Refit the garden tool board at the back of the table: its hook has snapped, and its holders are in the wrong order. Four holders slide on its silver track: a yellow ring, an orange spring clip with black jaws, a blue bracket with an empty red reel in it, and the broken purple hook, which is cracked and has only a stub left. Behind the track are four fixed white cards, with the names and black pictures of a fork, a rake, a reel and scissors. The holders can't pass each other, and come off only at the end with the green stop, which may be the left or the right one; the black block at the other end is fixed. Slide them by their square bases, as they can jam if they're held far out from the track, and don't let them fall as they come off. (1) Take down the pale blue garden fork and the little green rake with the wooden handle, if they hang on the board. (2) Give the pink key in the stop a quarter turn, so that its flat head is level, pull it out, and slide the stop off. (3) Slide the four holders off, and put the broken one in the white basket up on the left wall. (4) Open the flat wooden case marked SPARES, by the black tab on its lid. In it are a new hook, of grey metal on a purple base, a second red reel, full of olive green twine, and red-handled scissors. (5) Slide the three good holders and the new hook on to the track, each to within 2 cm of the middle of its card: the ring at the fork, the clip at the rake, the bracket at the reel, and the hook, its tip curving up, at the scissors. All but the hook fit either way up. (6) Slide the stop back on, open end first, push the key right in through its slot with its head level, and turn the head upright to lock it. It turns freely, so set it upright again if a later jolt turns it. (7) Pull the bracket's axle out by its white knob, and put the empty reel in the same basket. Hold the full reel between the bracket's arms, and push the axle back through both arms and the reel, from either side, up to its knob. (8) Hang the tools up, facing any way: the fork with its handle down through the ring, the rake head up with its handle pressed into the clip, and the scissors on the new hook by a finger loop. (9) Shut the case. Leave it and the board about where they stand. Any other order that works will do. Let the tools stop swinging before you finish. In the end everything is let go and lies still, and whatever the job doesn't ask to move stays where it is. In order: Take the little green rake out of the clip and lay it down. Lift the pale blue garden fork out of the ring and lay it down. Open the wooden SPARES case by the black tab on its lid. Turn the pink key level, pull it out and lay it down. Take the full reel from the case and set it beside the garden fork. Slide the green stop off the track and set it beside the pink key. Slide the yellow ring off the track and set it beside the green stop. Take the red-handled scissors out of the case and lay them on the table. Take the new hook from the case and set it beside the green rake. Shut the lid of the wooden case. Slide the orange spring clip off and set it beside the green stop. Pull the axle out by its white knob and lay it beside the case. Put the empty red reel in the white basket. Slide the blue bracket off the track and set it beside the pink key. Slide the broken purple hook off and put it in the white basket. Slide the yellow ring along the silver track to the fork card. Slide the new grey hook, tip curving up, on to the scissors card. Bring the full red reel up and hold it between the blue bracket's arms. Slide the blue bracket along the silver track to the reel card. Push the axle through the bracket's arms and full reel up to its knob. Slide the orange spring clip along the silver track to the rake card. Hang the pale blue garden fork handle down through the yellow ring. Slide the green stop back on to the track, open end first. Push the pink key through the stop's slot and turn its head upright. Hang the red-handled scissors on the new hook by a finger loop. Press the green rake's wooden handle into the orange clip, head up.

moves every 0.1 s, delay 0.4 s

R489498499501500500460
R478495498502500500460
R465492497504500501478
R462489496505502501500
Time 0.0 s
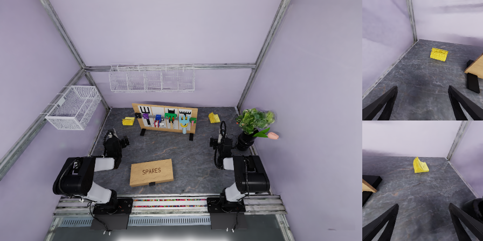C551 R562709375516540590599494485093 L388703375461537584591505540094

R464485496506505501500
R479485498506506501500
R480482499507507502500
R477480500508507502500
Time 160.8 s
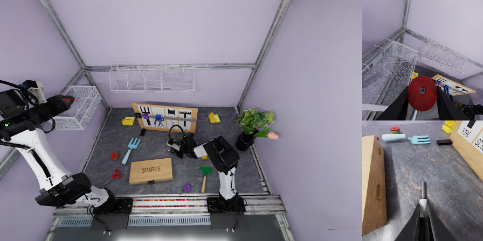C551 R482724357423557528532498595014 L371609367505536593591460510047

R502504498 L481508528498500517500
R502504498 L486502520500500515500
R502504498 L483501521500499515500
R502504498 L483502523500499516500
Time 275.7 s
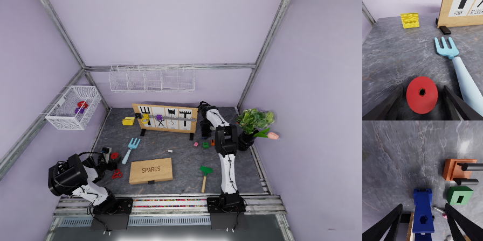C551 R535715393499600495497495400078 L386724352520550584597500477072

R501513498 L500500500500500500488
R501512498497500500494 L500500500500500500488
R501512497497500500494 L500500500500500500488
R501512497497500500488 L500500500500500500494
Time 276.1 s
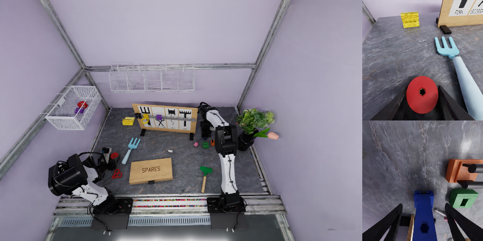C551 R535716393499600496497496400078 L386724352519551584597500477053

R501511497497500500488 L500500500500500500494
R501509498498500500488 L500500500500500500494
R501506498499500500488 L500500500500500500504
R500503499500500500488
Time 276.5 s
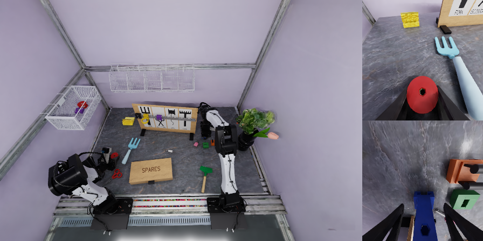C551 R535717393499600496497496400071 L386724352519551584597500477047

R499501499500500500488
R499500501500500500488
R499499501500500500488
R499499500500500500488
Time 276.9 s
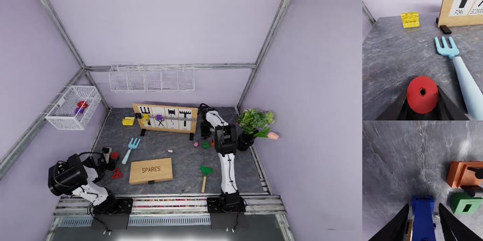C551 R536720393499600494497494400052 L386724352519551584597500477047

R499499500500500500488
R499499500500500500494
R500499500500500500494
R500499500500500500494
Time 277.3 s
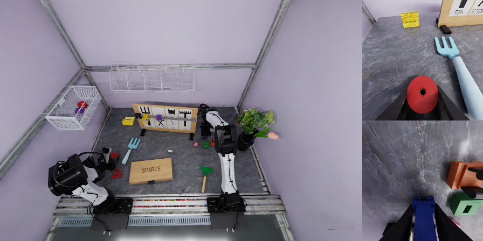C551 R536720393499600494497494400038 L386724352519551584597500477047

R500499501500501500504
hold
hold
R500488500 L500487500
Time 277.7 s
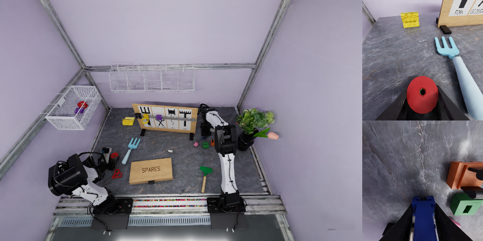C551 R536720393499600494497494400038 L386724352519551584597500477047

R500477500 L500474500
R500463499504500500500 L499463501
R500454498507501500500 L498459502
R502458496514501500500 L500476499497500497500
R503459497521502499500 L502492496496500496500
R503466500527502498500 L503503496495500495500
R501471509531502498500 L501501498497500497500
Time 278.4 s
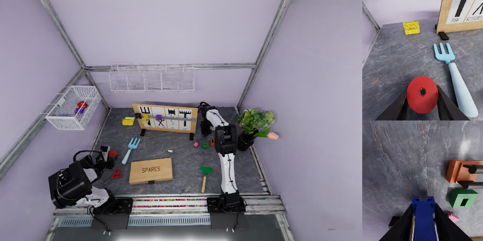C551 R536716394499600494497494400038 L385715352518549585597504477047

R498474515534502499500 L500498501
R498473519535502499500 L498496502
R498469520537503499500 L498495503
R497465522538503499500 L498495503
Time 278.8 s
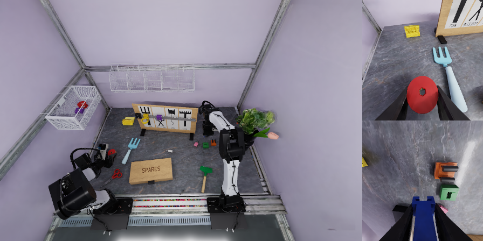C551 R537708389500600505496505400038 L386712352519550584597502477048

R495463520538503499500 L499497502
R494461520538503500500 L499498501
R492460518538503500500 L500498501
R492458517539503500500
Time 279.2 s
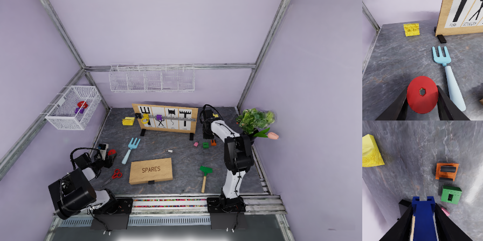C551 R537705387502595531496531405038 L386712351520551583597500477048

R490456516539503500500
R489453514540504501500
R488450513540504501500
R487448511540504502500
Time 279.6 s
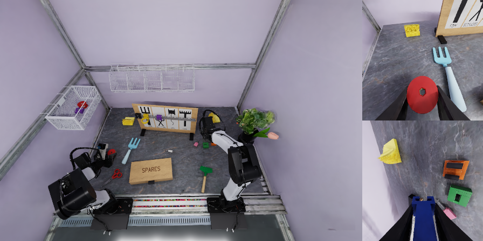C551 R535701386504584555496555417038 L385712352520551584597500477048

R487445509540504502500
R486444507541504502500
R491448506533504503500
R493449505531504503500
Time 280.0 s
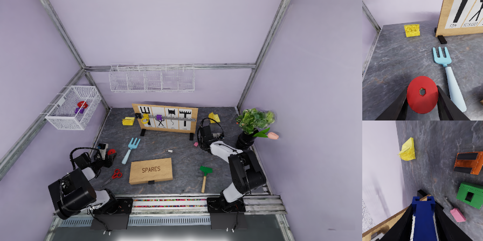C551 R531697385506566575498575434038 L385712352520551584597500477048

R495454504529504503500
R493462499527503502500
R495470499521502502500
R497470498519502502500
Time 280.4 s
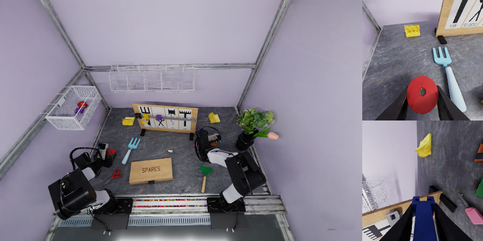C551 R527690385507544589498590456038 L385712352519551584597500477048

R497468498519502502500
R495471496518502502500
R495474495518502502500
R496473495518502502500
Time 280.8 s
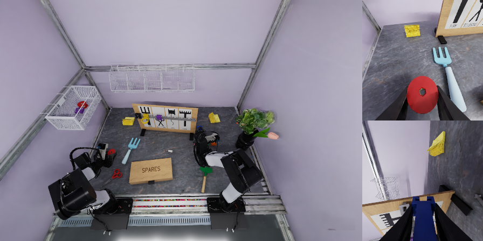C551 R524685386508529595498596472038 L385712352519551584597500477048

R498475495516501502500
R499476495513501502500
R501478495511501503500
R501481495508500503500
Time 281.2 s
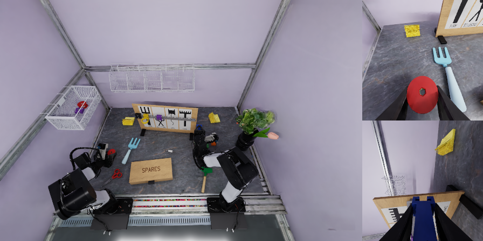C551 R522682385510518598498598482038 L385711352519551584597500477048

R500485496507500502500
R500487495506500502500
R500487496506500502500
R500490497504500502500
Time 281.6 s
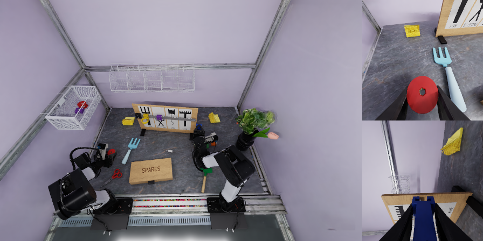C551 R522679385511511599498599489038 L385711352519551584597500477048

R500491499503500501500
R500494499
R500495500
R500497500
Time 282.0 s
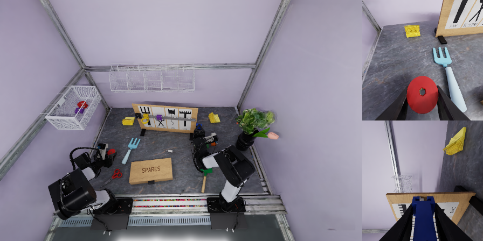C551 R522677384511508599497600493038 L385711352519551584597500477048

R500498500
hold
hold
hold
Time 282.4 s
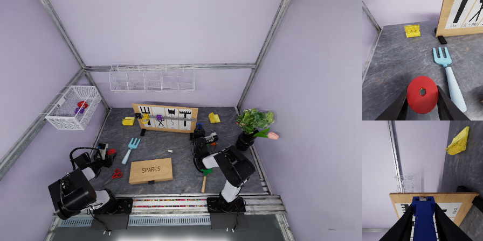C551 R522676384511506599497600495038 L385711352519551584597500477048

hold
hold
R505501508500500500508
R510500516
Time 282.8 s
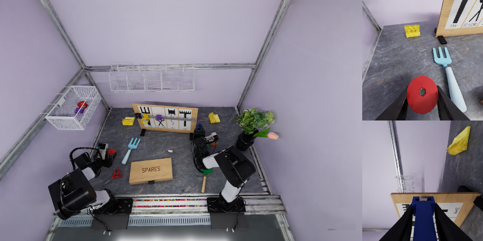C551 R522675384511505599496600495038 L385711352519551584597500477048

R511500523
R509500527
R503504525
R500507519498497499500
R495508514497497499500
R492508510497498499500
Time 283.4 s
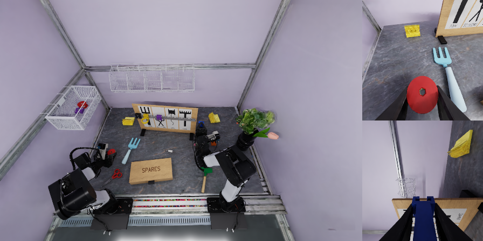C551 R526674387513504599495600497038 L385711352519551584597500477048

R489507509
R490507508
R488508507
R487508507
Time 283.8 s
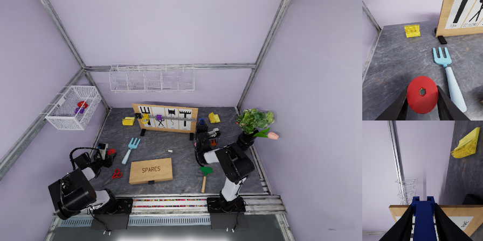C551 R527673392512504599496600497038 L385711352519551584597500477048

R491508507
R495507506
R498507505
R499507505
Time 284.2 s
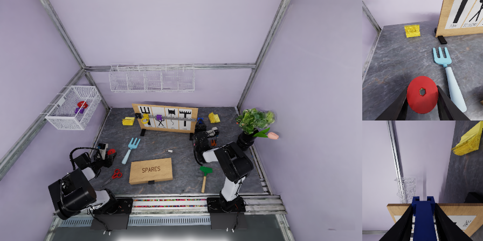C551 R524673393510504599496600496038 L385711352519551584597500477048

R498507505
R498507505
R499506504
R499504502
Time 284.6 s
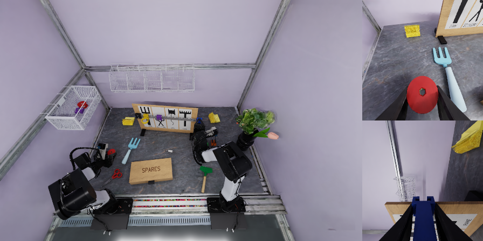C551 R523674393510504599496600496038 L385711352519551584597500477048

hold
hold
hold
hold
